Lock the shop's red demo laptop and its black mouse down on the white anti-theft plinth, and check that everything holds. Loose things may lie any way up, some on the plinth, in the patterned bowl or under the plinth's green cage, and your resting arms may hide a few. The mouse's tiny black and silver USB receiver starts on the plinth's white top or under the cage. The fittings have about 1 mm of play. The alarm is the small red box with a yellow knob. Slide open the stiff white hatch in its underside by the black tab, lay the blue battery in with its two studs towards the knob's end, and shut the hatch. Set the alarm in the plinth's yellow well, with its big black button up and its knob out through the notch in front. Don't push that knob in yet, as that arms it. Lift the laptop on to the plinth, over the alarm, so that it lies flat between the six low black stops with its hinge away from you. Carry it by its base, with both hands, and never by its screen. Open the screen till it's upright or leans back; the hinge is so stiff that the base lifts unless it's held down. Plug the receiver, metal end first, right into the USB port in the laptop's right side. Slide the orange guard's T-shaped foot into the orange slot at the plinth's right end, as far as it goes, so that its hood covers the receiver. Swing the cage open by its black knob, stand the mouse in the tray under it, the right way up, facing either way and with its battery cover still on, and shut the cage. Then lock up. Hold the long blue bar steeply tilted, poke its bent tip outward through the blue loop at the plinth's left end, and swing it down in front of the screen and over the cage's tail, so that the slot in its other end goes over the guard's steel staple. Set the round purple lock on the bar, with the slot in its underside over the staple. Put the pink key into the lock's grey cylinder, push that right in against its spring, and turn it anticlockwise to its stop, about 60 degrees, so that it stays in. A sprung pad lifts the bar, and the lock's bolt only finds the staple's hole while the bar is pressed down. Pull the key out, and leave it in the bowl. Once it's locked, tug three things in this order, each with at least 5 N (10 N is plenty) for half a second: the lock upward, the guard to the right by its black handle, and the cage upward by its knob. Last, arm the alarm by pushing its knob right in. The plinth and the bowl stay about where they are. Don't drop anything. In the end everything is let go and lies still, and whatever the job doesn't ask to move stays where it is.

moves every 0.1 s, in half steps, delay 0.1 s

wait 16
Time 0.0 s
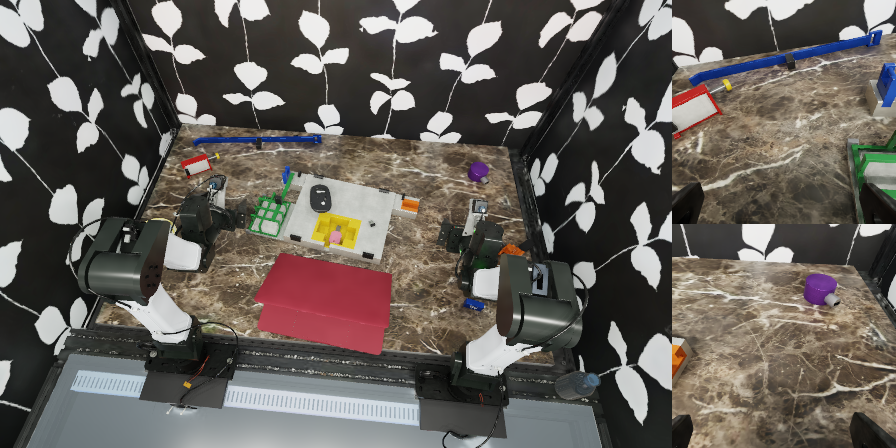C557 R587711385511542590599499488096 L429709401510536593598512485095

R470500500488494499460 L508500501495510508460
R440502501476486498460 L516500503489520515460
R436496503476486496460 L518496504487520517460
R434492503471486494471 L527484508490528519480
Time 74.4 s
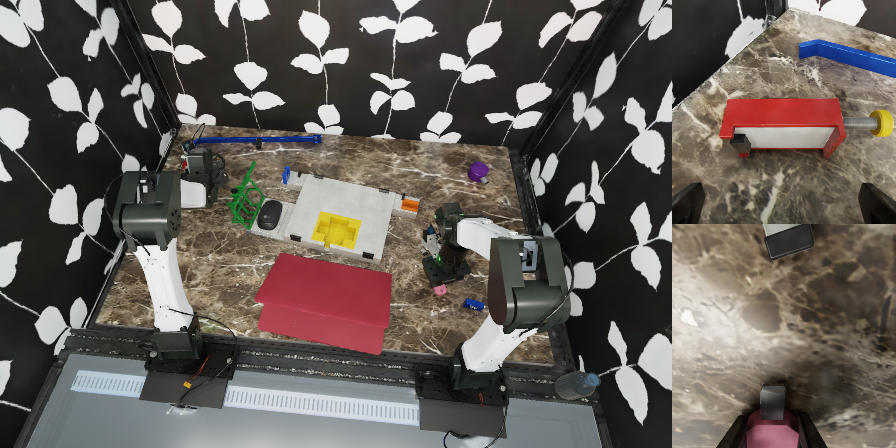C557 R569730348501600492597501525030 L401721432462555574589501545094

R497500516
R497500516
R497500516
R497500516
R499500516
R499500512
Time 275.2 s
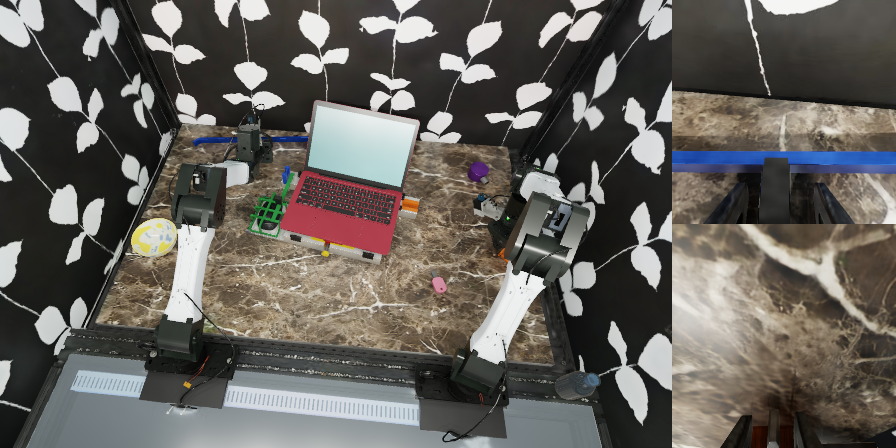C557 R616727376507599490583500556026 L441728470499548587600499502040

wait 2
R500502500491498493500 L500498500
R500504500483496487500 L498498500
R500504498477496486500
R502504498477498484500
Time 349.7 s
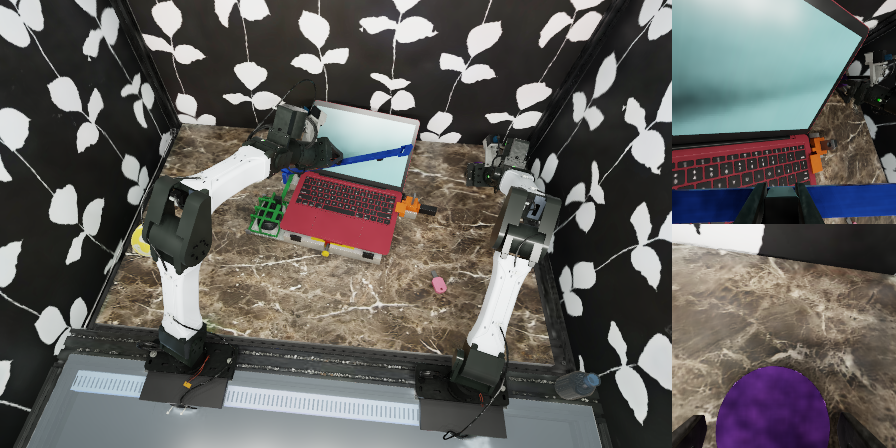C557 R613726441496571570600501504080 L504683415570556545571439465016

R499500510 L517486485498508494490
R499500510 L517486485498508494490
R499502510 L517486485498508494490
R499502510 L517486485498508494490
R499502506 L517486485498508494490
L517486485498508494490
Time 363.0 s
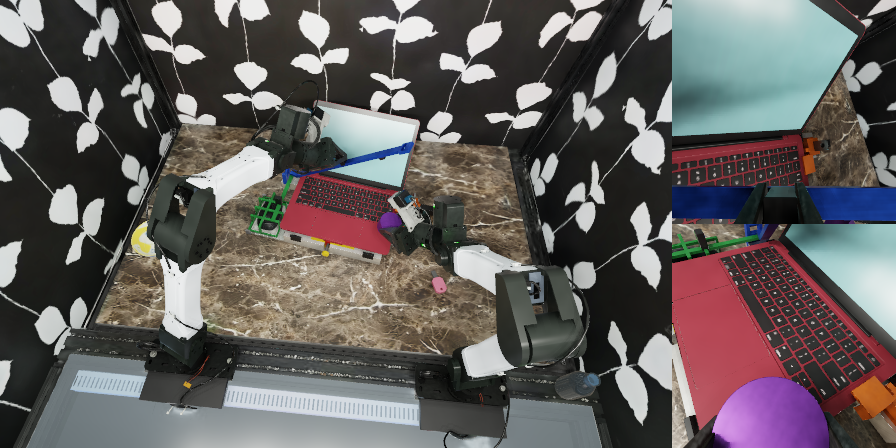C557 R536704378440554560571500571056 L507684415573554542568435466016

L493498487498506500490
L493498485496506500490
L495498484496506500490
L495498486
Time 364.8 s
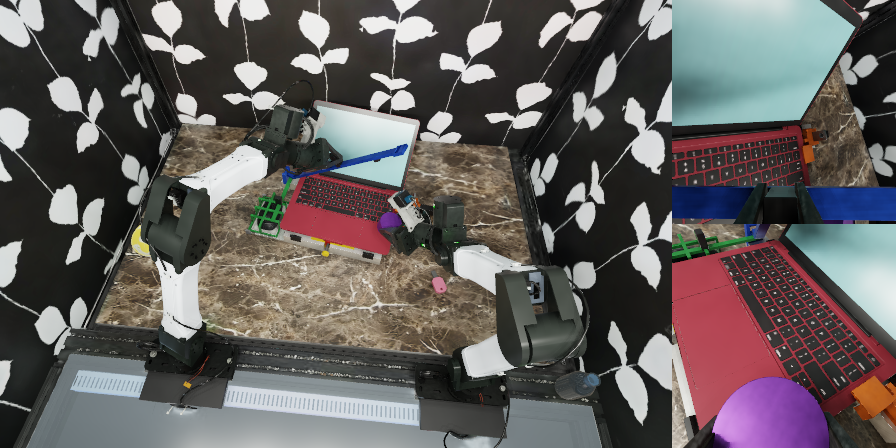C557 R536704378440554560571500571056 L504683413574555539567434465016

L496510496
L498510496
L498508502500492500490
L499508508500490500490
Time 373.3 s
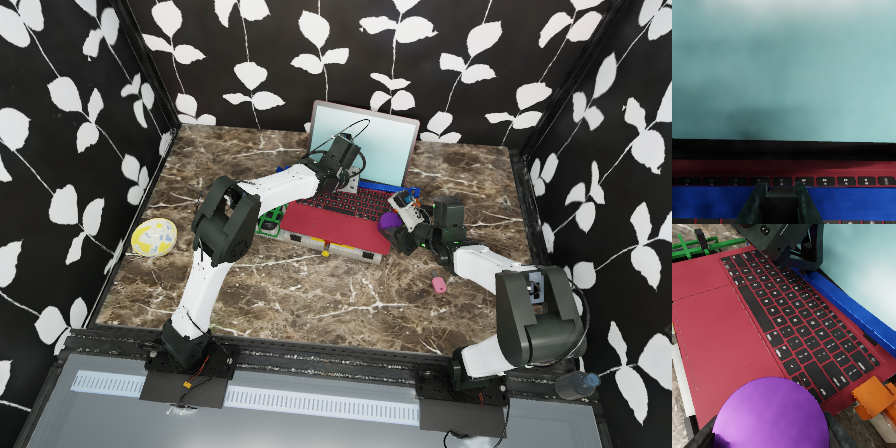C557 R536704378440554560571500571056 L511708419527573563596488473016

L506496503
L506496503
L506494503
L506494503
L504494504
L502494504
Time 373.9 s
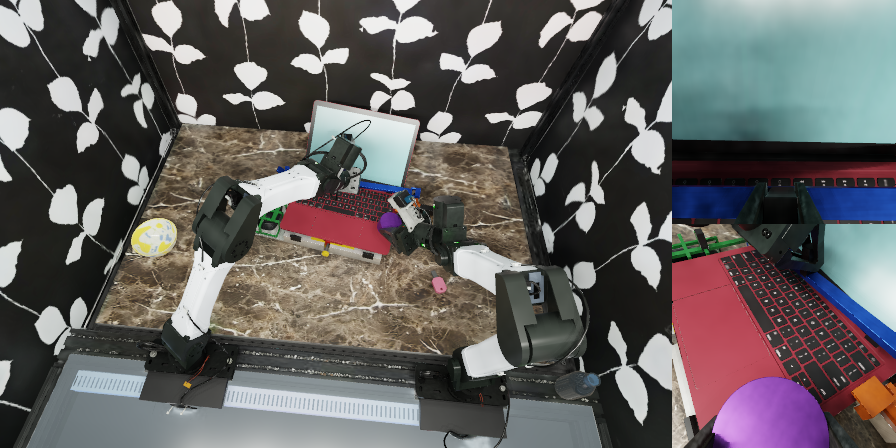C557 R536704378440554560571500571056 L512708419527572564596488473016

L500496504
L500496502
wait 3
L502502504502500502490
L506506503502498504490
L506508503502498506490
L506510501503500508490
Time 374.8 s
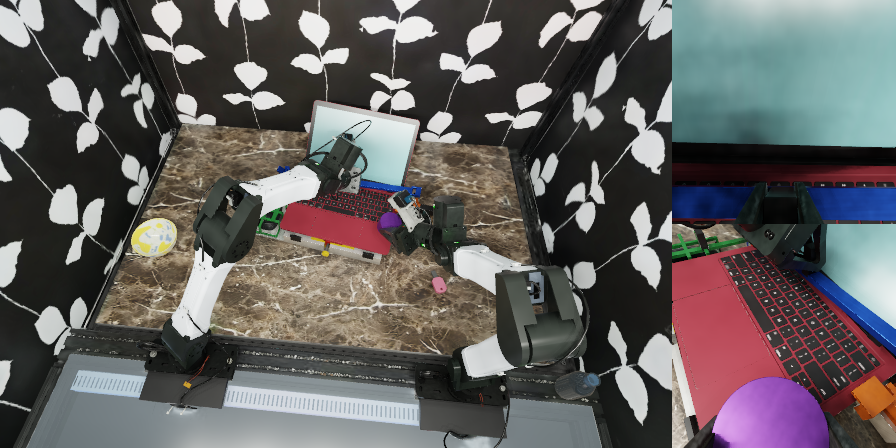C557 R536704378440554560571500571056 L512709420525571565596490474016

L504508502503500508490
L504508502501500508490
L504510502501500510490
L504514500503500512490
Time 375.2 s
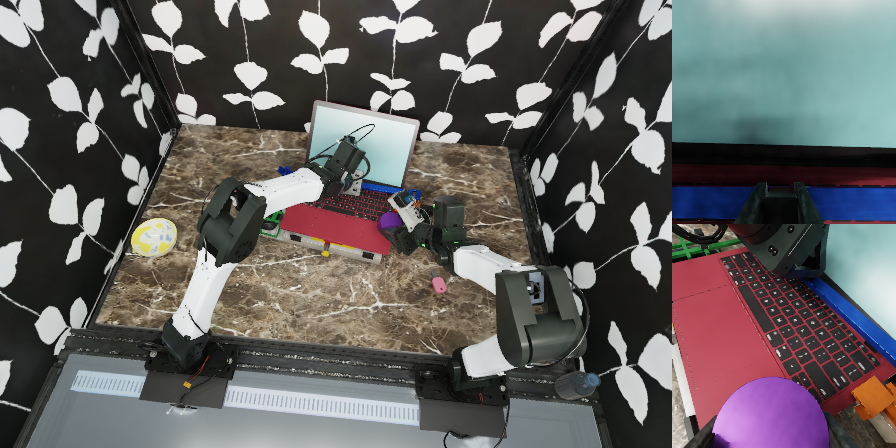C557 R536704378440554560571500571056 L512711420523571566596493474016

L502518500503502514490
L500512502501502510490
L500506502
hold
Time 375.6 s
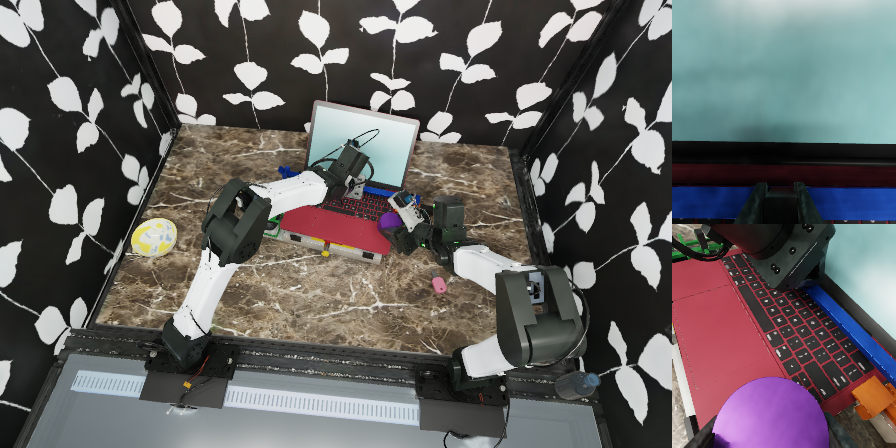C557 R536704378440554560571500571056 L513713419520571567597498474016

hold
hold
hold
hold
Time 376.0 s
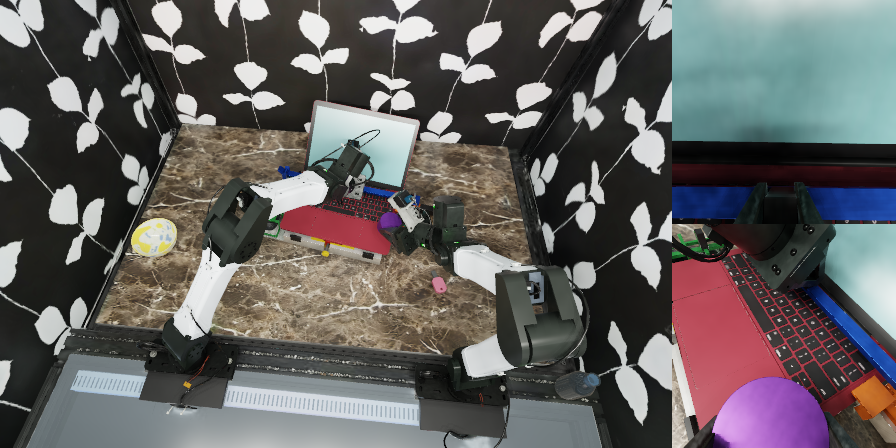C557 R536704378440554560571500571056 L513713419519572567597499474016

hold
hold
hold
R516486521496498496490 L502500500
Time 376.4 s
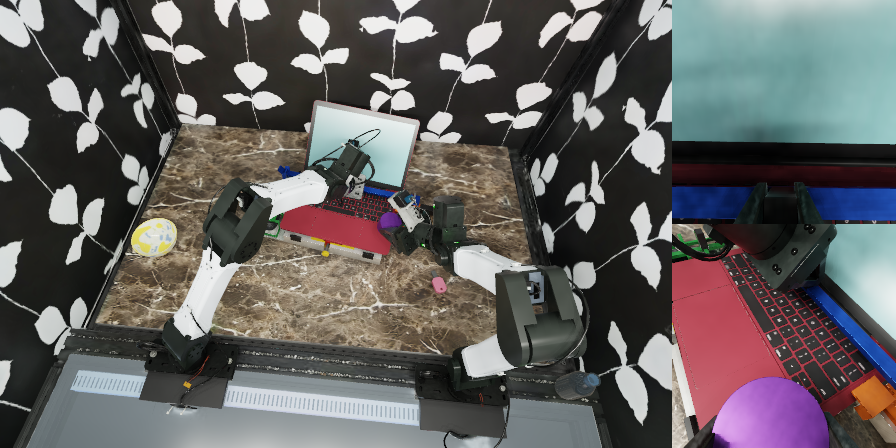C557 R536704378440554560571500571056 L513713419519572567597499474016

R532470542493498493490 L502502500
R541458557491496491490 L502506500
R549462564491494489490 L502508500
R549482556485490487490 L502510500502500502490
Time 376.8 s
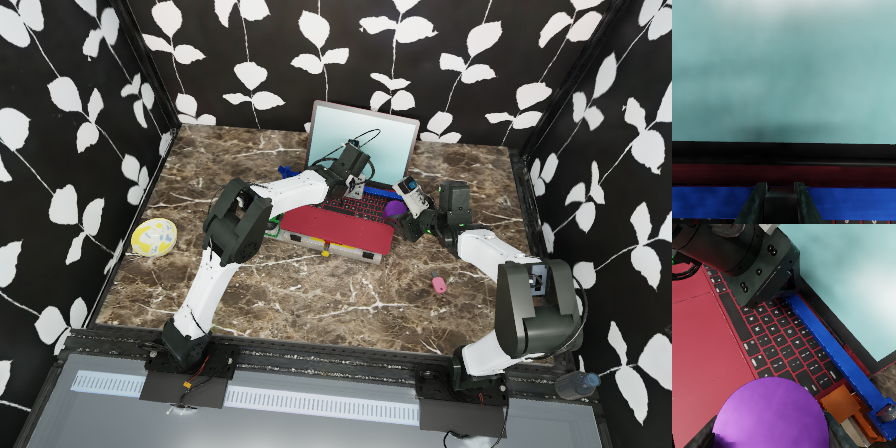C557 R541697388444557560571497570056 L513713419519572567597499474016

R544502545479488488490 L502512500
R546512542477488488490 L500514500
R543514539479488488490 L500516502
R539512537481488490490 L500518502
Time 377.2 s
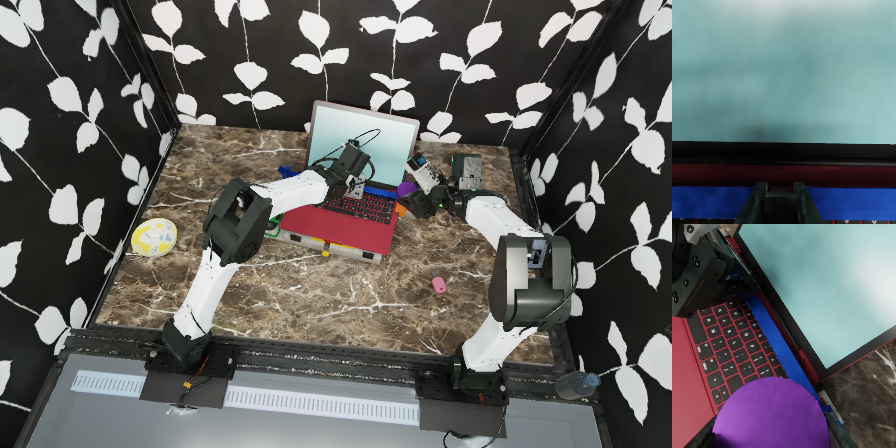C557 R549696399447565555569496572056 L513713419519572567597499474016

R528512522483488493490 L500518502
R519522510486490497490 L500518502
R514528503488492499490 L500518502
R510532503488492499490 L500518502
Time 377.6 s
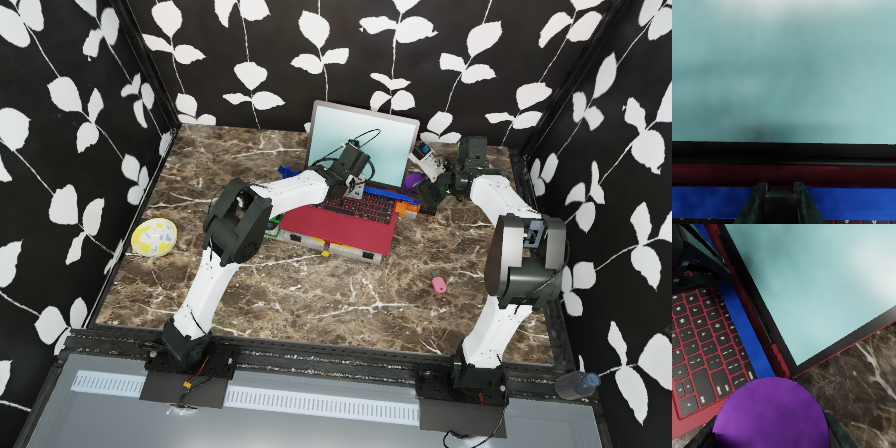C557 R554699404449570550567497574056 L513713419519572567597499474016

R510526505490494501490 L500518502
R511518507494496500490 L500518500
R510512505496496502490 L500518500
R508512505 L500516500
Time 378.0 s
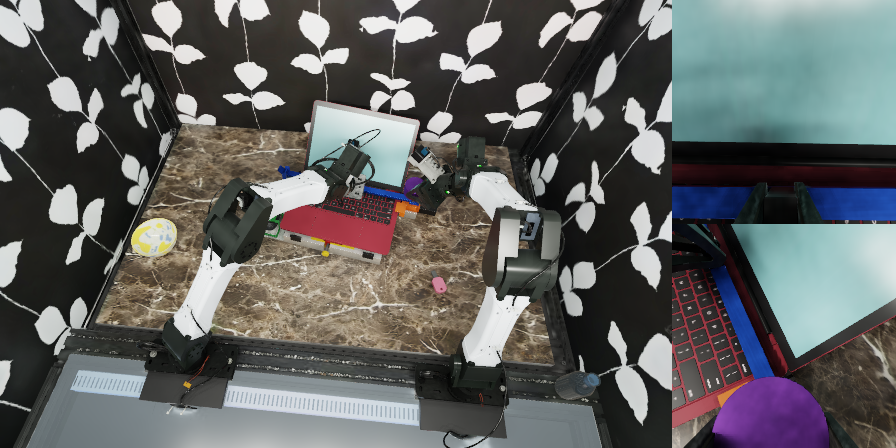C557 R555703405449572547566498575056 L513713420519572567597499474016

R509512507496496502490 L500516500
R509514507494496502490 L500518500
R506508505494498502490 L500518500
R504504502 L500518500
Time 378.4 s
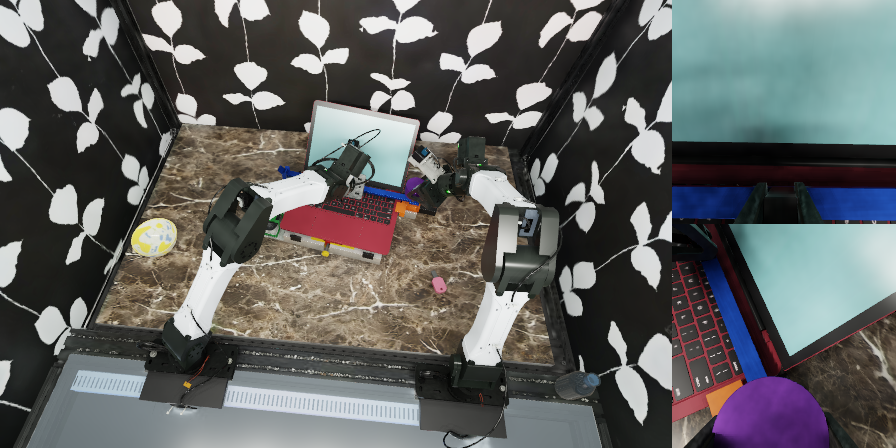C557 R556704407449573546565498576056 L513713420519572567597499474016

R504502496 L500518500
R504502496 L500518500
R504502496 L500518500
R504502496 L500518500
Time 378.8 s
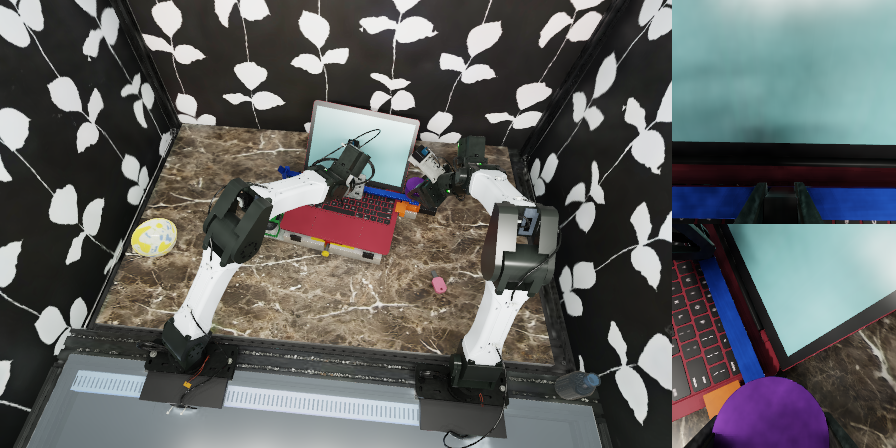C557 R556704407449573546565498576056 L513713420519572567597499474016

L500516500
L500518500
R496500498 L500518500
R496500498 L500516500
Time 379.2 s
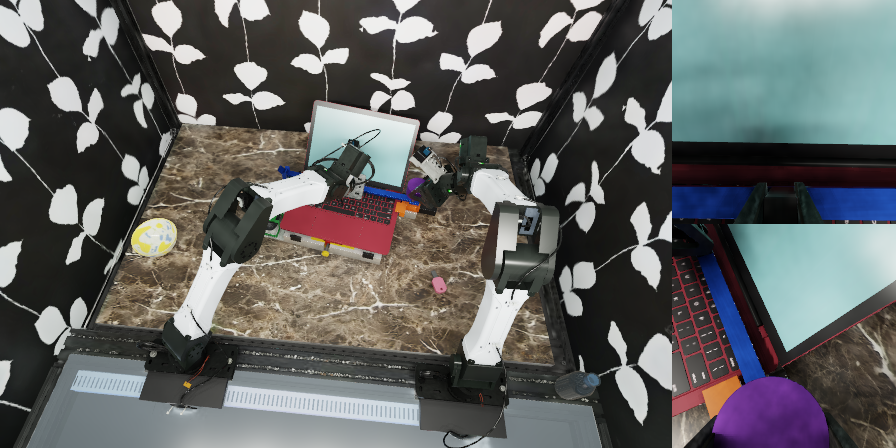C557 R557705407449574544565500576056 L513713420519572567597499474016

L500516500
L500518500
L500518500
L500518500
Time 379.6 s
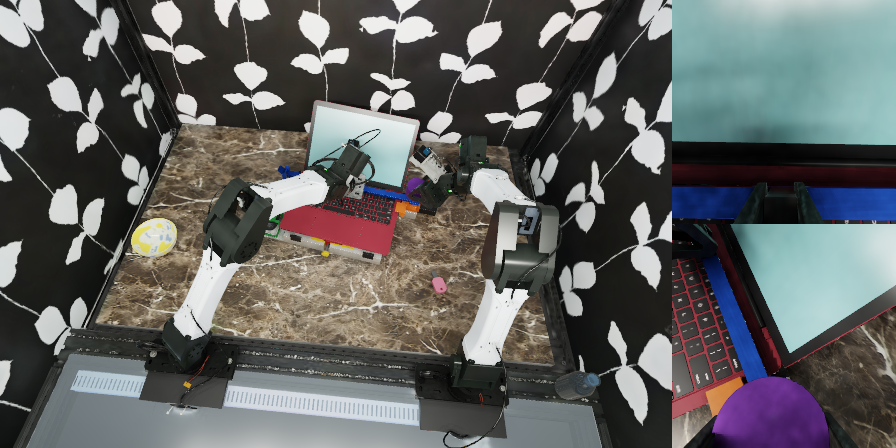C557 R556705407448573544565500576056 L513713420519572567597499474016

R500504500504500502490 L500518500
R500510500506498503490 L500518500
R502518500506498503490 L500518500
R502526498 L500518500
R502532496 L500518500
R500534498 L500518500
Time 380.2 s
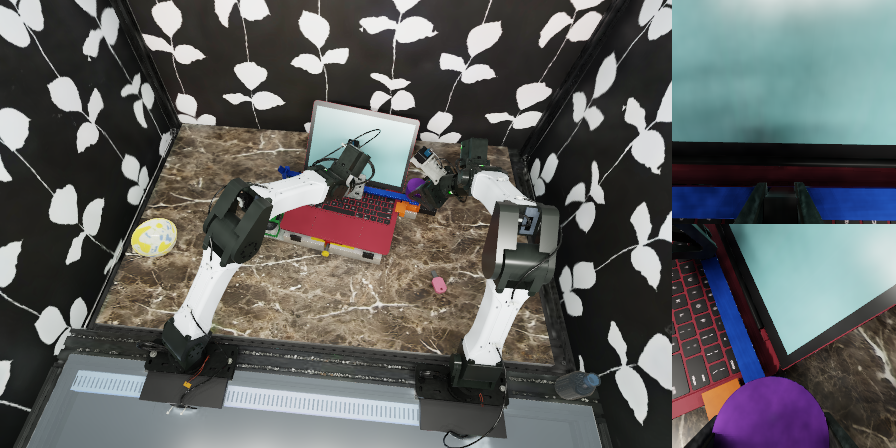C557 R557706407447571546564499577056 L513713420519572567597499474016

R500534496 L500518500
R500532496 L500518500
R502534496 L500518500
R502538498 L500516500
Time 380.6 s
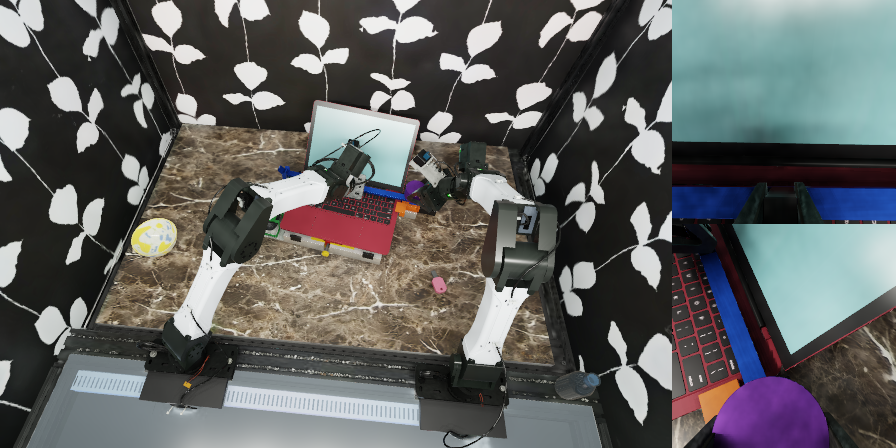C557 R556708407445570545564500577056 L513713420519572567597499474016

R502540498 L500518500
R502540498 L500518500
R504540498498504494490 L500518500
R506540498497504492490 L500518500
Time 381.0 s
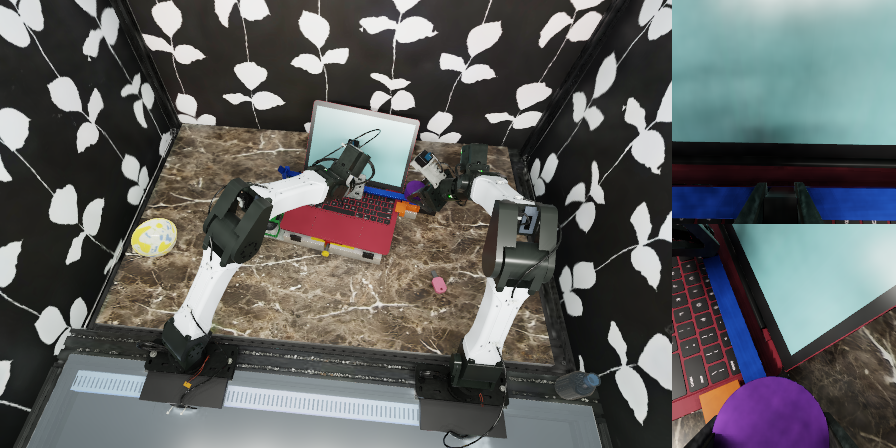C557 R556708407443569546563500577056 L513713420519572567597499474016

R506540498495504492490 L500518500
R506540500495504492490 L500518500
R506540500495504492490 L500518500
R506540498495504492490 L500518500
R506540498495504492490 L500516500
R506540500495504492490 L500516500
R506540498495504492490 L500518500
R506540498495504492490 L500518500
R506540500495504492490 L500518500
R506540500495504492490 L500518500
R506540500495504490490 L500518500
R506540498495504490490 L500518500
R506532498495504492490 L500518500
R506524500495504490490 L500518500
R506516500495504490490 L500518500
R506508500495504492490 L500518500
R506502500495504490490 L500518500
R506496500497504492490 L500516500
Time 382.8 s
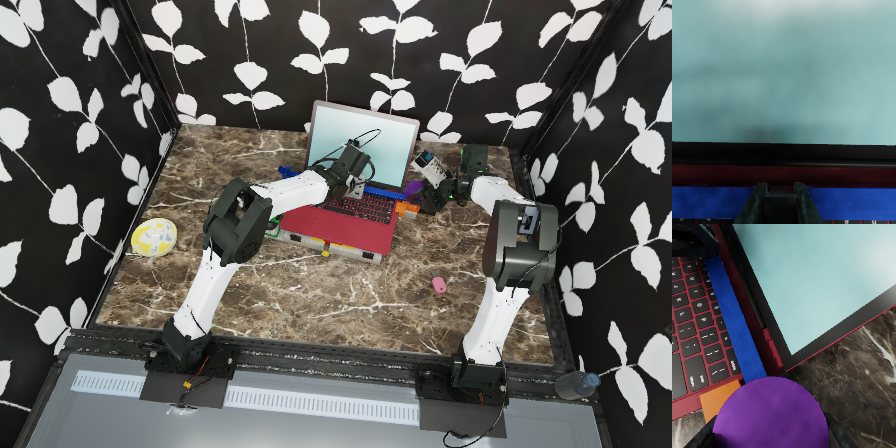C557 R557709407444569546564501577056 L513713420519572567597499474016

R504494502497496492490 L500518500
R502494506500486494490 L500518500
R498494504500488496490 L500518500
R492498499500490498490 L500518500
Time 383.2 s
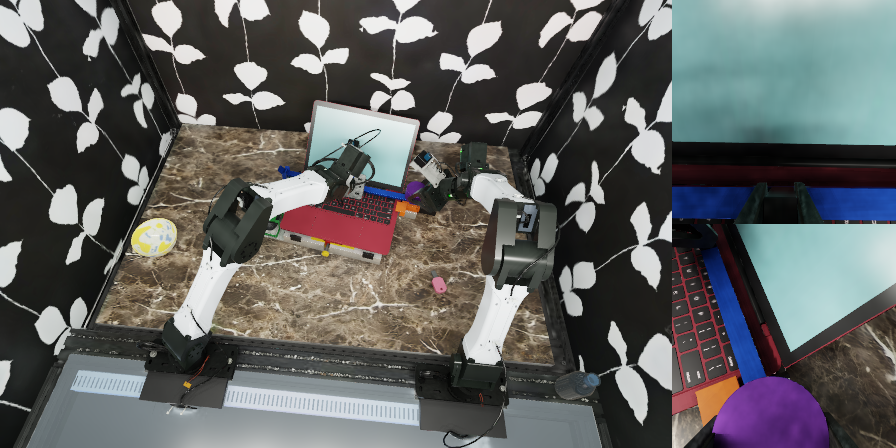C557 R557710407444571542561501579056 L513713420519572567597499474016

R492492497502502498490 L500518500
R494488497502512500490 L500518500
R498488496502520500490 L500518500
R501484494504526498490 L500518500
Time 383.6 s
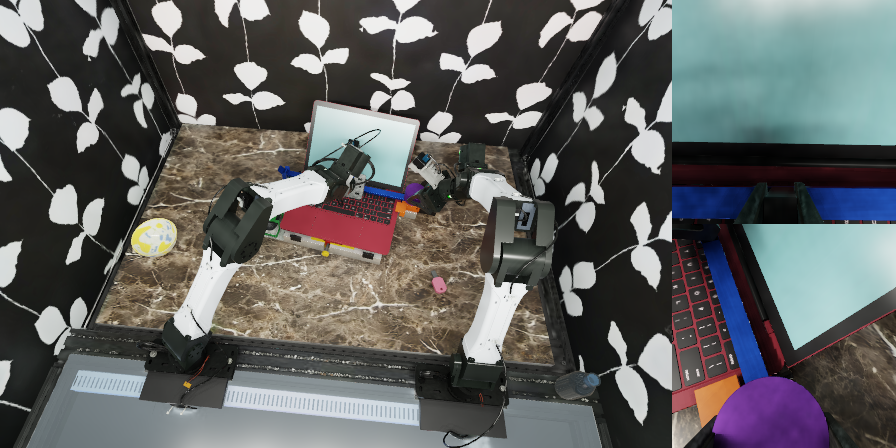C557 R556712407444571543562502578056 L513713420519572567597499474016

R506478496504522498490 L500516500
R510478497502516498490 L500516500
R510478499502504498490 L500516500
R508480499502492498490 L500514500
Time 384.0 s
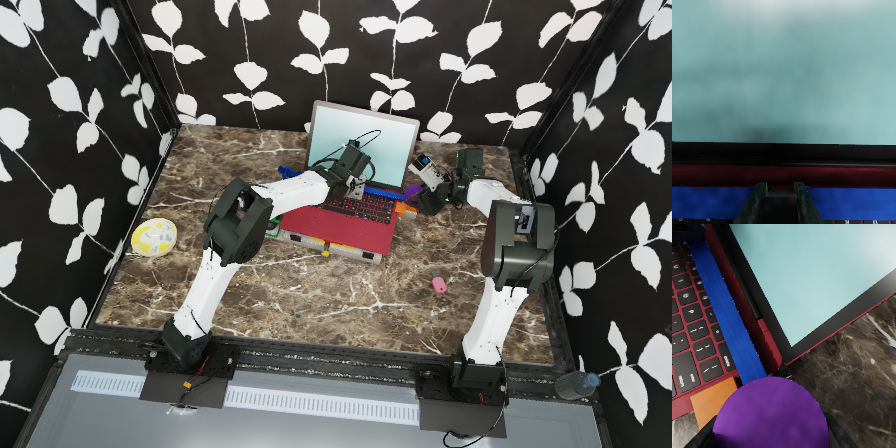C557 R556712407447571547567501574056 L513713420518572567597499474016

R500484500504492498490 L500514500
R496488500502492498490 L500516500
R496498498 L500516500
R496502498 L500516500
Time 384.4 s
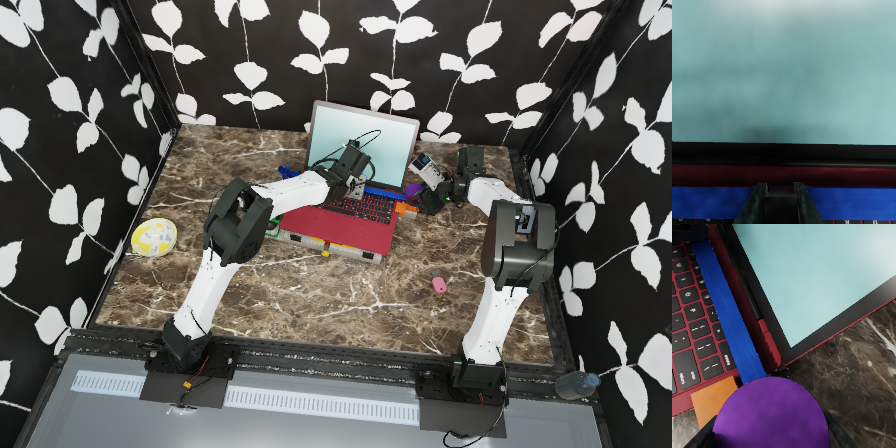C557 R557711407447572546565499576056 L513713420518572567597499474016

R496498498 L500514500
R496496500 L500514500
R496496500 L500516500
R496496500 L500514500
R496496500 L500514500
R496496500 L500514500
R496494500 L500514500
R496496500 L500516500
R498496500 L500514500
R498496498 L500514500
R500496498 L500516500
R498496498 L500516500
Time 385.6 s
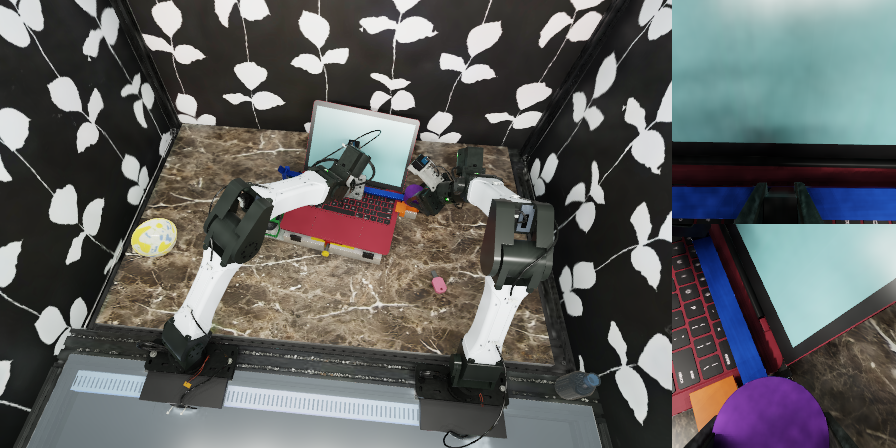C557 R556712407446571545564500577056 L513713420518572567597499474016

R498496498 L500514500
R500500500 L500516500
R500504500 L500518500
R500508500 L500520500
R500512500 L500522500
R500514500 L500522500
R500518500 L500522500
R500518500 L500522500
R500518498 L500522500
R500516498 L500522500
R500516498 L500522500
R500516498 L500522500
R502516498 L500522500
R502516498 L500522500
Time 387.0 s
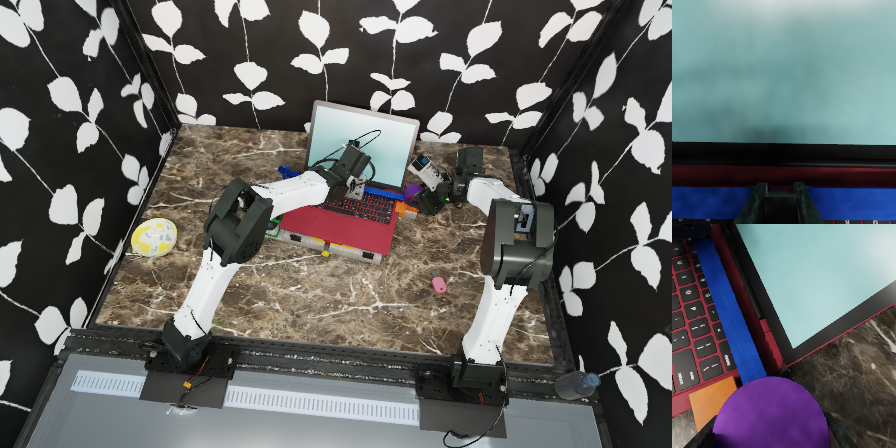C557 R556712407446571545564500577056 L513714420518572567597500474016

R500516498 L500522500
R500514498 L500522500
R502512498 L500520500
R502510498 L500520500
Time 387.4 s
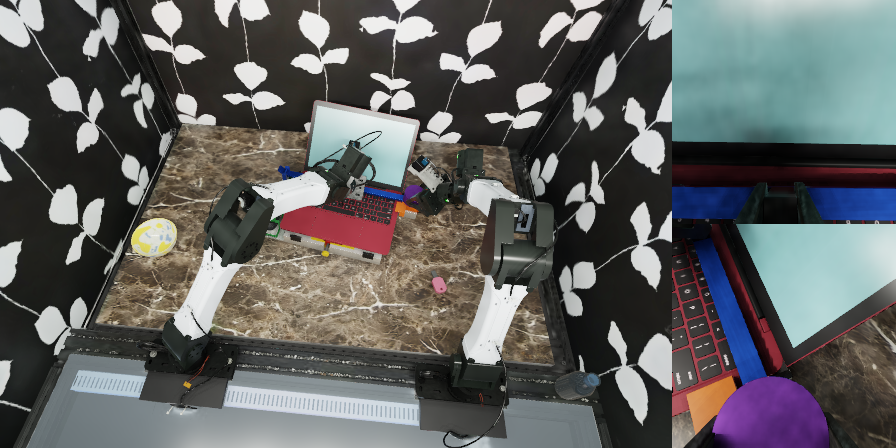C557 R556713407446570546564499577056 L513714420518571568597500474016

R502508498 L500520500
R502508498 L500518500
R504508498 L500518500
R504508498 L500518500
R502508498 L500518500
R502508498 L500520498
R502508498 L502520498
R502508498 L502518498
R502508498 L500518500
R502508498 L500520500
R502508498498502498519 L500518500
R502508498498502498519 L502518498
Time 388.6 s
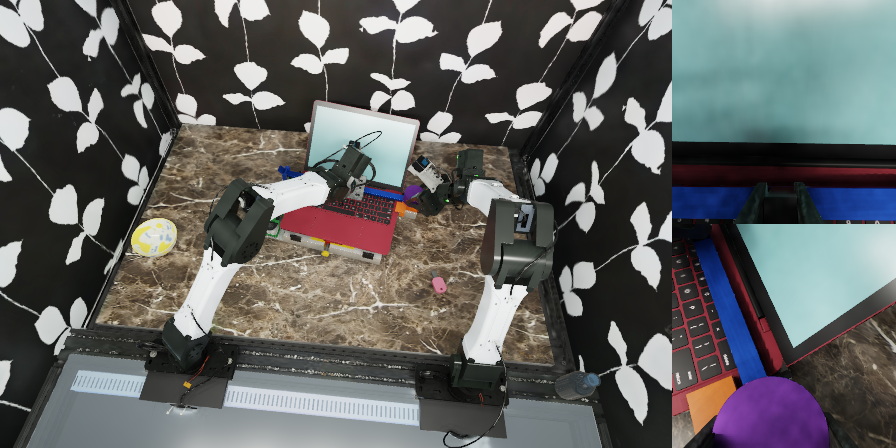C557 R556713407446570546564499577057 L513714420518571568597500474016

R502508498498502498517 L500520498
R502496496 L500518500
R502482500 L500518500
R500484500 L500518500
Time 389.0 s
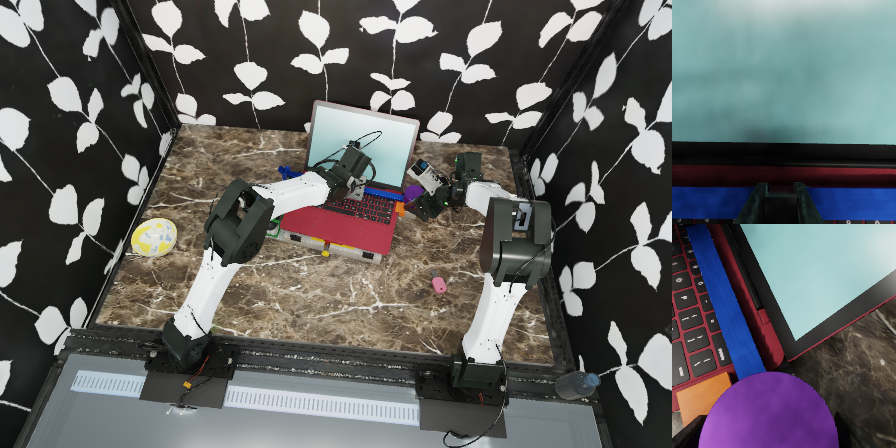C557 R557716407446571545564500577074 L513714420518571568597500474016

R526452480 L502518498
R553418460 L502520498
R553410435500508498500 L502518498
R546412424500514498500 L500518500
R520442426496512498500 L500518500
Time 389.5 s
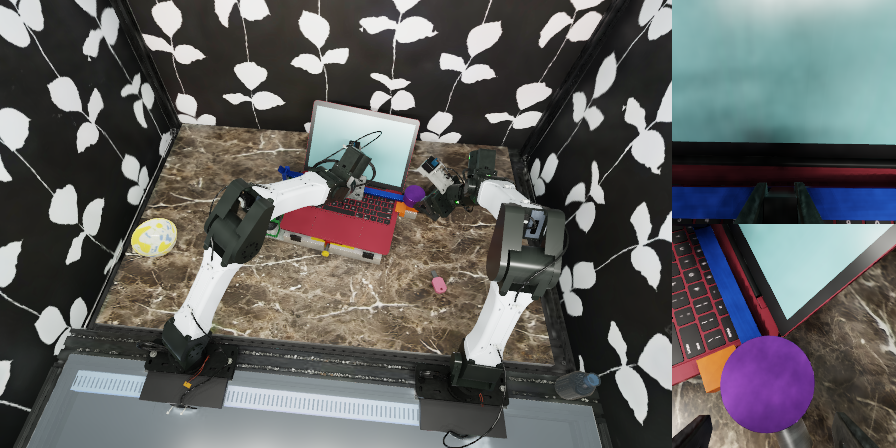C557 R564705400450572548568498573074 L513714420518571568597500474016

R508484421490516499473 L500518500
R509512417486522497473 L500518500
R512524407486528497485 L500518500
R513504445494522497500 L502518498
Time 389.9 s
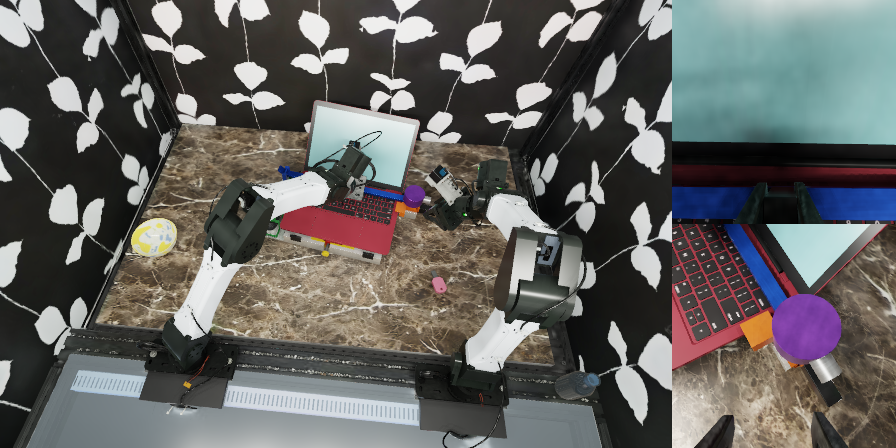C557 R564707385455577546574503568047 L513714420518571568597500474016

R514496455500524496500 L502520498
R514498451500524494500 L502518500
R514512425496528494500 L500518500
R512502449498522496500 L500518500
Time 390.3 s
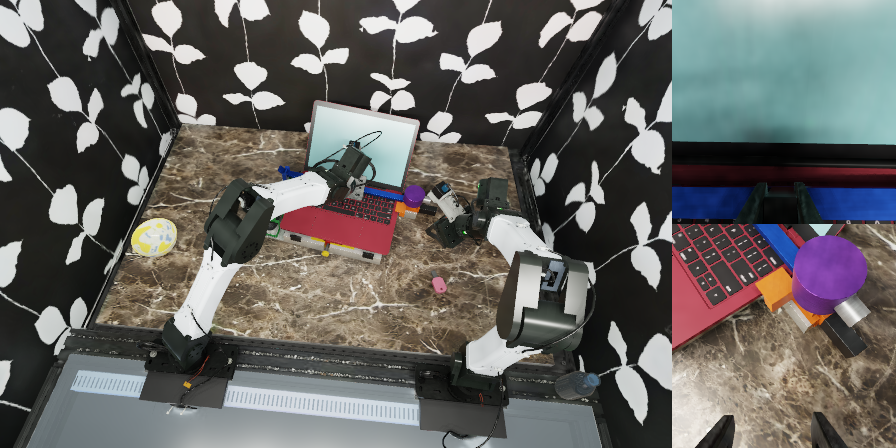C557 R566709374462580547581503559047 L513714420518571568597500474016

R512502453498522496500 L500518500
R514506447498524494500 L500518500
R514516423494528495500 L500518500
R512508445496522496500 L502518498
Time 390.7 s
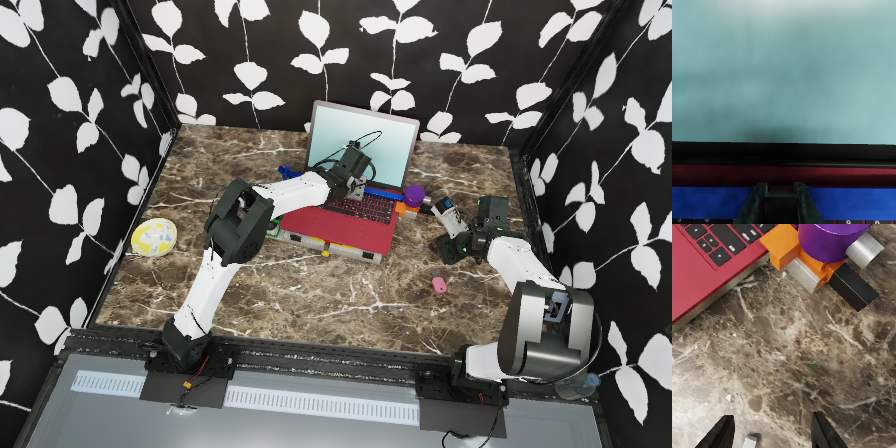C557 R567711364470582549587502549047 L513714420518571568597500474016

R514508447496524496500 L502518498
R513516441492524497500 L502518498
R512522427490526495500 L500520500
R509514439492522497500 L500518500
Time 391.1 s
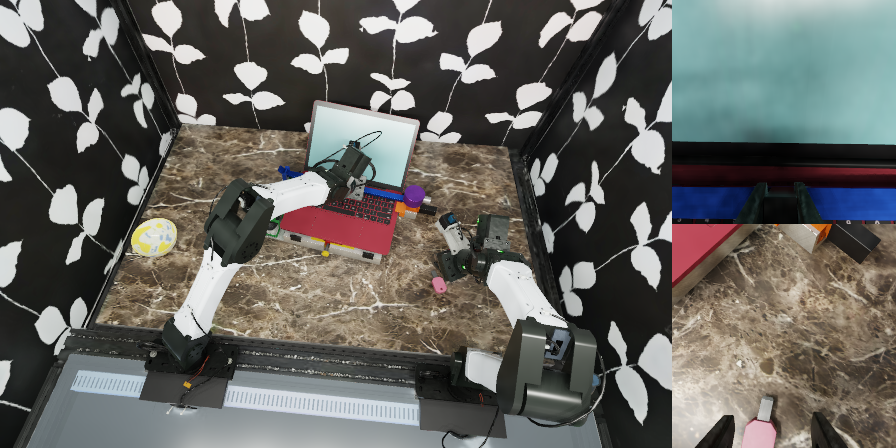C557 R569713355478584550592501539047 L513714420518571568597500474016

R510518453492518497500 L500518500
R509526461492516499500 L500518500
R507530465494514499500 L500518500
R506524471496512498500 L500518498
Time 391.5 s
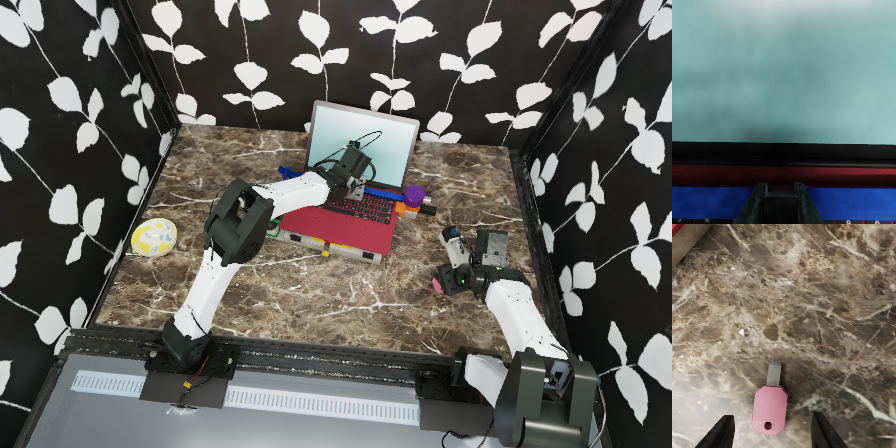C557 R570717348483586548595501532047 L513714420518571568597500474016

R504514480498510498500 L502518498
R505508488500508500500 L502520498
R503510488500506500500 L500518500
R503512486500506500500 L500518500
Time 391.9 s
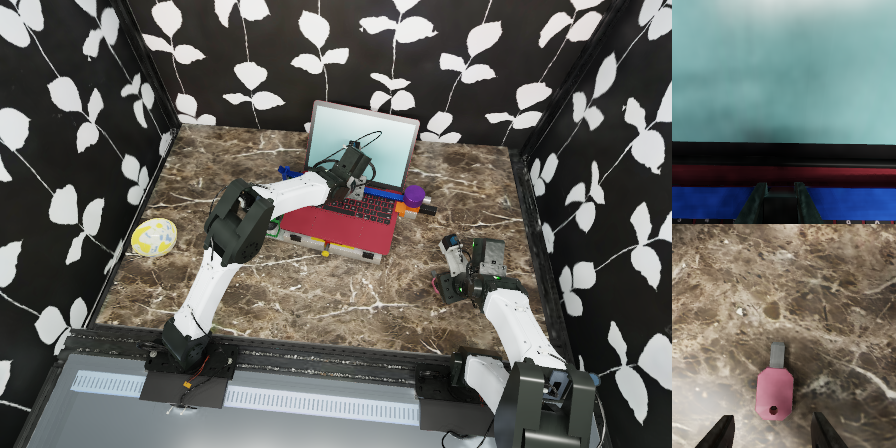C557 R570719345485587547596501529047 L513714420518571568597500474016

R505510488500506500500 L500518500
R503506492 L502518498
R504502498 L500518498
L500518500
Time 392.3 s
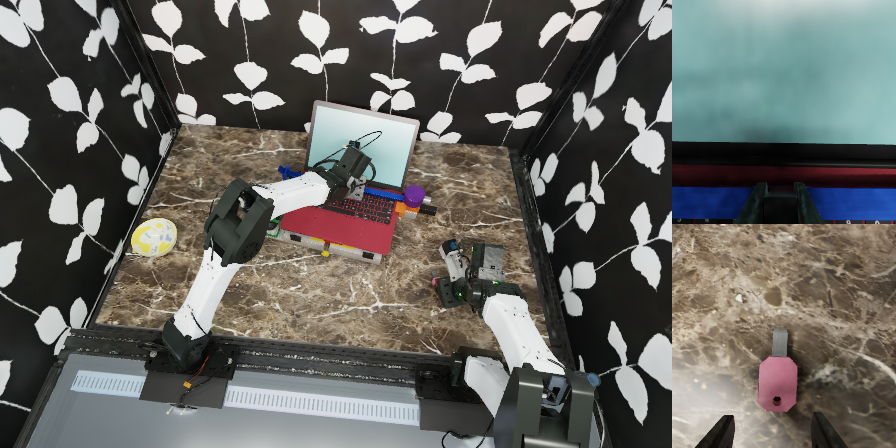C557 R570721343486588546596501527047 L513714420518571568597500474016

R502498502 L500520500
L502518498
R502498502 L502518498
R502498502 L500518500
R502498502 L500518500
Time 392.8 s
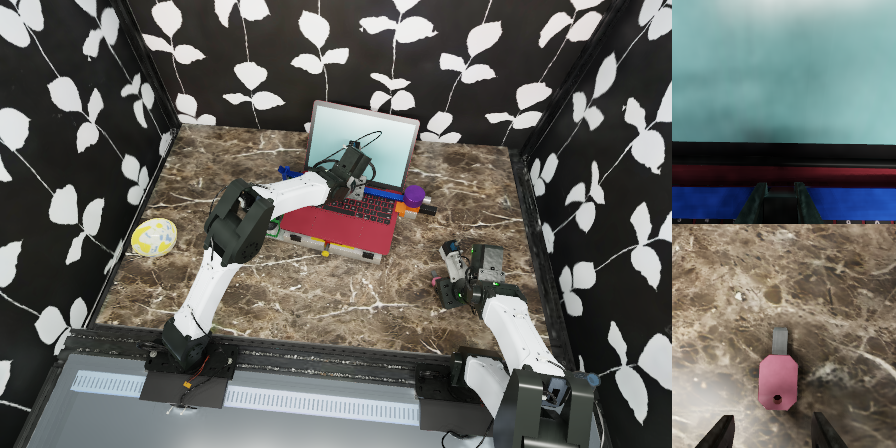C557 R570721342486587547596501527047 L513714420518571568597500474016

L500518500
L500518498
L500518500
L500518498
L500518500
L502518498
R499514508 L502518498
R497524516 L502518498
R495526516 L500518500
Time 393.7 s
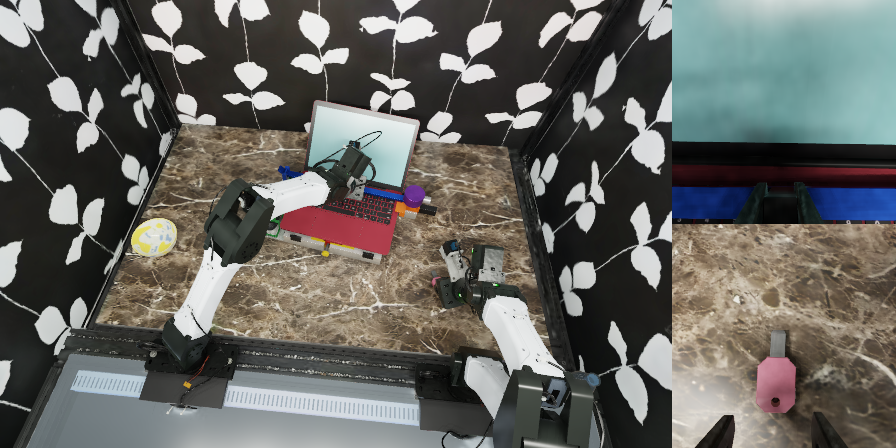C557 R571722343487587548596500526047 L513714420518571568597500474016

R496522520502502498500 L500518500
R496516520 L500518500
R496514520 L500518500
R497516518 L500518500
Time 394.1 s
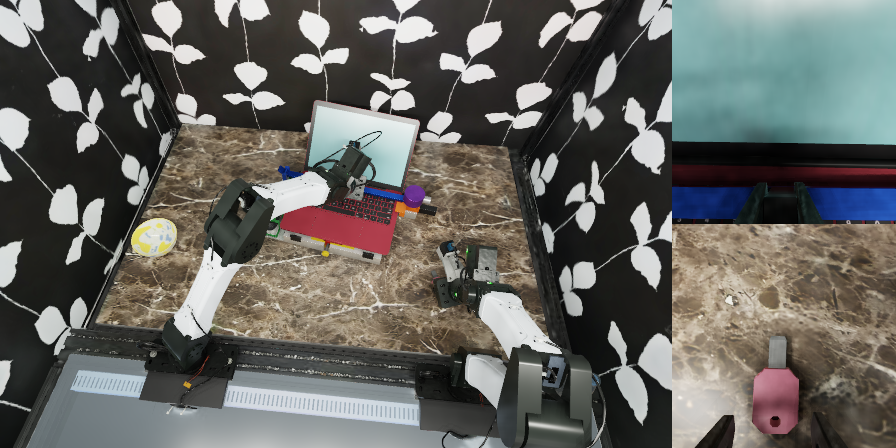C557 R570726345487587547597500526047 L513714420518571568597500474016

R497514516 L500518500
R497514516 L502518498
R497514514 L502518498
R497510510 L502518498
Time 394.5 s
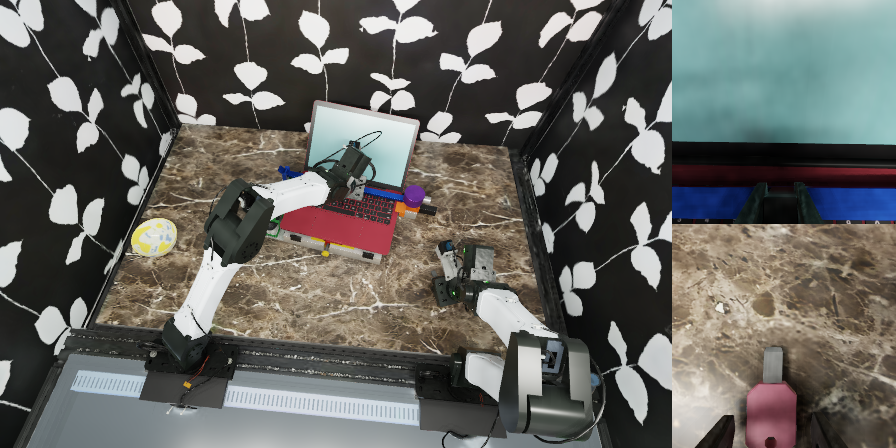C557 R570728347488587547597500525047 L513714420518571568597500474016

R497506506 L500520500
R496502504 L500518500
R496502502 L500518500
R496504500 L500518500
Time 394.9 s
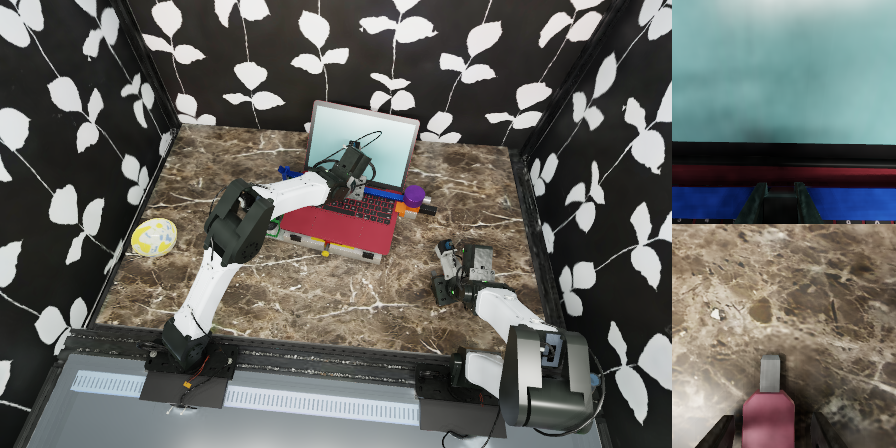C557 R570728348488587548597500525047 L513714420518571568597500474016

R496504498 L500518500
R496504498 L502518498
L502518498
L500518500
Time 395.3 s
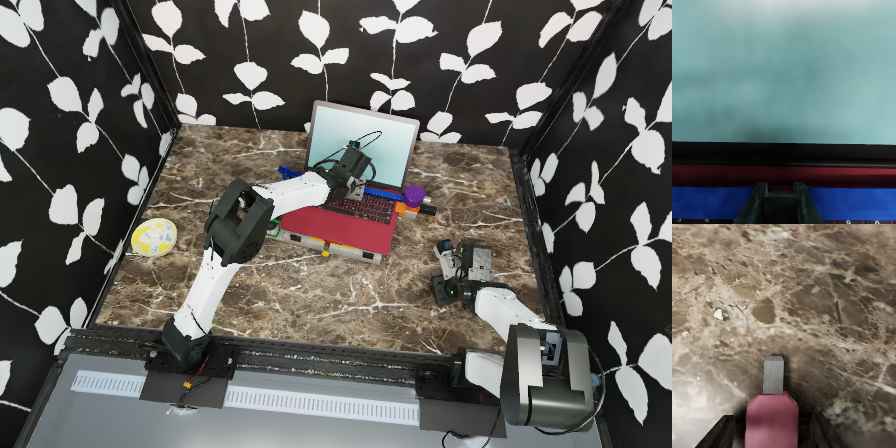C557 R570729348488587548597500526047 L513714420518571568597500474016

L500518500
L500518500
L502520498
L502518498
L500518500
L500518500
L500518500
L502518498
R500500500500500500460 L500518498
R500500500500500500460 L500518498
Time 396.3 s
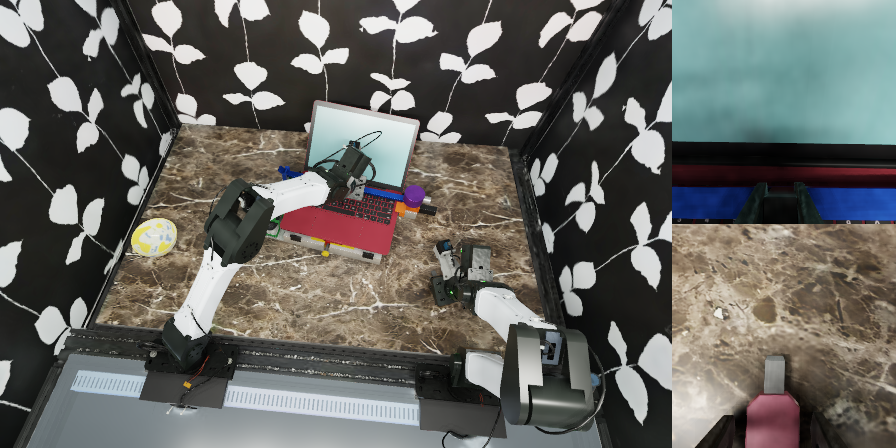C557 R570729348488587548597500525029 L513714420518571568597500474016

R500500500500500500472 L500518500
R500500500500500500472 L500518498
R500500500500500500472 L500518498
R505472510500496500490 L502518498
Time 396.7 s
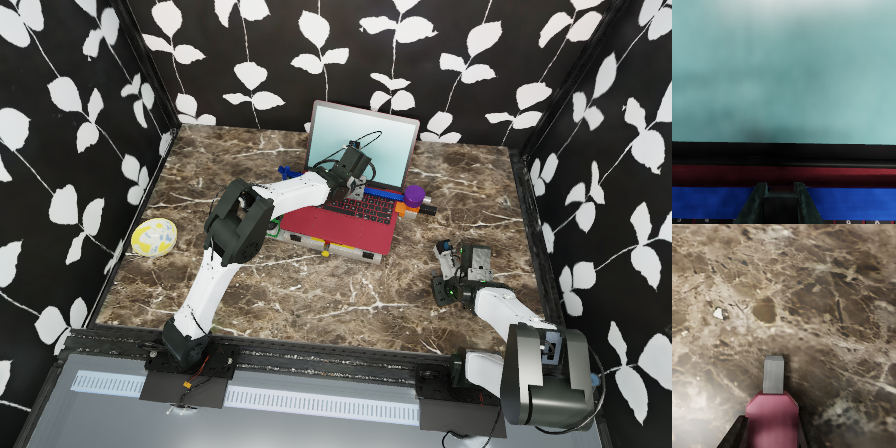C557 R570729348488587548597500525029 L513714420518571568597500474016

R510444519500490500490 L500518500
R510432523500488500490 L500518500
R514434545504474502490 L500518500
R512456553500460502490 L502518498
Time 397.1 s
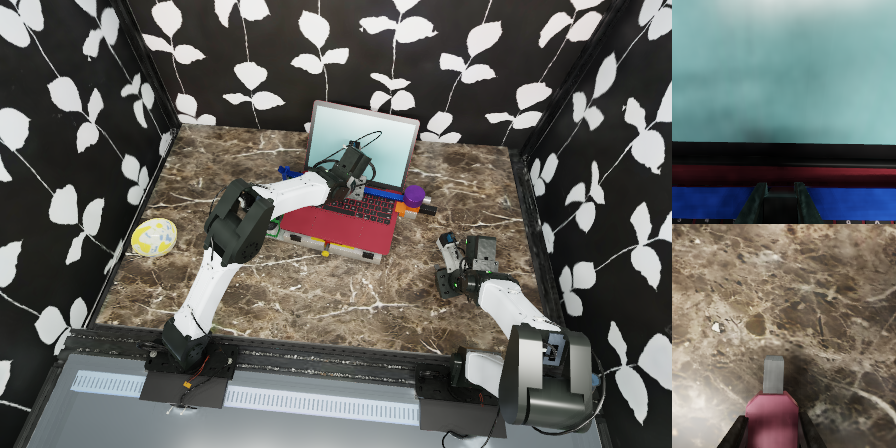C557 R572721352487587548596498529029 L513714420518571568597500474016

R515472563498450502490 L502518498
R514474571500442502490 L502518498
R512468575504440502490 L500522500
R510466575504438504490 L500524500
